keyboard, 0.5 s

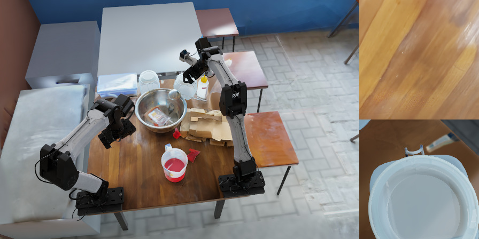R 60 956 929, -40 87 30, 62 2 79, 94. L -250 942 541, -5 99 10, 79 -2 61, 94. Camera 1111, 0 83 56, 100 0 0

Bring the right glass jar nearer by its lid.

R> d1 r1 s1
